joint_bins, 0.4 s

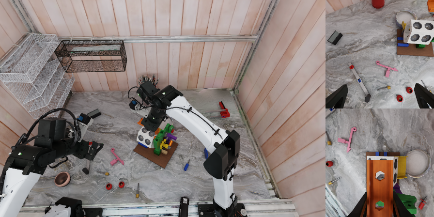R joints 43 109 119 -77 -4 -15, 309 -7 222, 18 30 -94, 86 -52 0, 33. L joints -12 49 62 -59 10 12, 231 229 240, 59 -31 -74, -47 -88 0, 100. Camera -115 -55 858, 63 -1 -77, -3 -100 -1

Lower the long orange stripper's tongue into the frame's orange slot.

128 124 113 141 128 128 41 128 128 128 128 128 128 236
